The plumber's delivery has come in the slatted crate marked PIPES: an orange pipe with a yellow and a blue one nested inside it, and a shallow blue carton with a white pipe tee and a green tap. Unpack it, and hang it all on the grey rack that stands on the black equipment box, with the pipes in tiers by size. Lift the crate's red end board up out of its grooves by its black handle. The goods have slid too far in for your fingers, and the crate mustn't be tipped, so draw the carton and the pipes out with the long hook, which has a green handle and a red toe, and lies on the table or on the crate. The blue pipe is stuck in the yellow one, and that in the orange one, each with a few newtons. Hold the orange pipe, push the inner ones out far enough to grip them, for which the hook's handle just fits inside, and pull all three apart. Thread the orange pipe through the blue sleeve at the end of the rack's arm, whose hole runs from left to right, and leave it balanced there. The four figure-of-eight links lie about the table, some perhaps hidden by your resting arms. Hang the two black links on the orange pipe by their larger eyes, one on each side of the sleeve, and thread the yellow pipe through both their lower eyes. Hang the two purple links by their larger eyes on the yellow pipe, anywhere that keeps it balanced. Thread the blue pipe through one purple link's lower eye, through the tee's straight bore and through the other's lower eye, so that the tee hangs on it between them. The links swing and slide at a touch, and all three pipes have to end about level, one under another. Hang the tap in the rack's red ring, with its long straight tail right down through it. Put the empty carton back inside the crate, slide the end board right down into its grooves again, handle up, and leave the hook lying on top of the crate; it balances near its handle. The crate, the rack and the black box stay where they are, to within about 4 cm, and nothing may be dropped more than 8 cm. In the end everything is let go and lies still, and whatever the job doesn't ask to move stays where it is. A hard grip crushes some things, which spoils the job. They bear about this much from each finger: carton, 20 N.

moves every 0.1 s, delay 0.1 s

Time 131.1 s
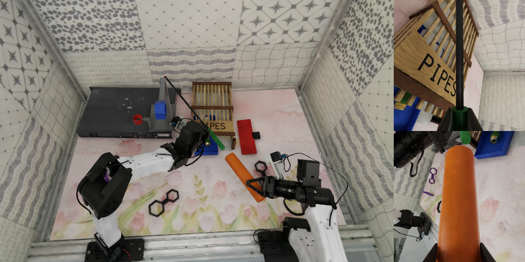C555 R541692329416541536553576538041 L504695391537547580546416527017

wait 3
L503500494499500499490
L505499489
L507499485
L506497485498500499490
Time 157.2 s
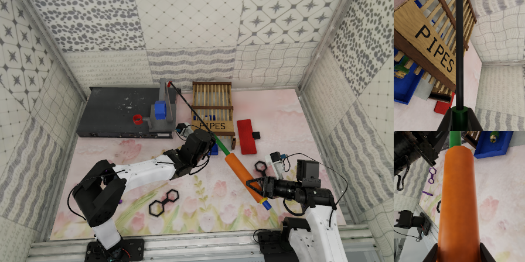C555 R541693329417542536554575537041 L510691380540548578546416528017

L499502499
L499502499
L499502499
L500502499
L499502499
L499502499
L499502499
L499502499
L499502499
L499502499
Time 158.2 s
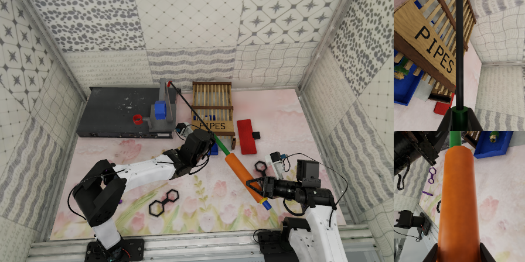C555 R541693329417542536554575537041 L510691380540547578546415528017

L499502499
L499502499
L499502499
L499502499
hold
L499502499
L499503498
L499503498
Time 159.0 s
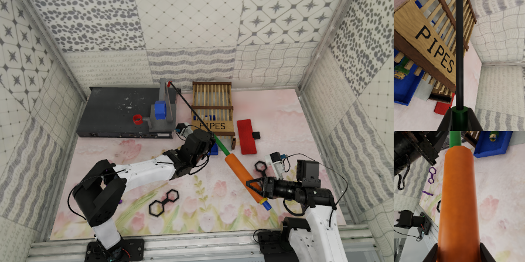C555 R541693329417542536554576537041 L510692380540547578546415528017

L499502498
L500502499
L500502499
L500502499
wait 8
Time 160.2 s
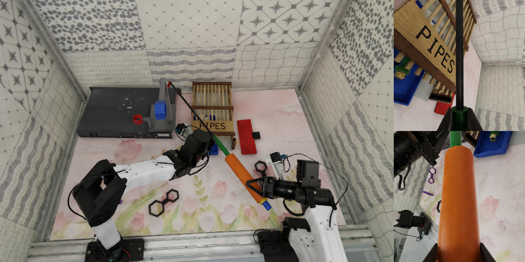C555 R541693329417542536554576537041 L510692380540547579545415528017

hold
L499501498
L500501497
L501500495
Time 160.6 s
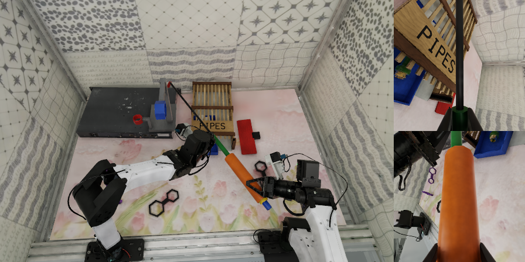C555 R541693329417542536554575537041 L510692380540548578546416528017

L502500494
L503500491
L504500489
L504499489
